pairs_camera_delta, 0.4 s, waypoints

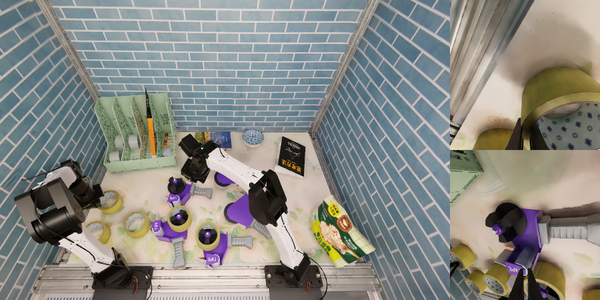R -146 122 875, -38 49 79, 86 50 11, 5. L -541 236 882, -1 64 77, 81 -45 38, 7. Camera 880, 1 -64 -77

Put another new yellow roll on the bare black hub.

R: position x=+0 y=+0 z=+1 rotation rx=+0.1 ry=-0.2 rz=+0.1 grip=-1 | L: position x=+5 y=-23 z=-23 rotation rx=-0.5 ry=+0.2 rz=-0.4 grip=-7
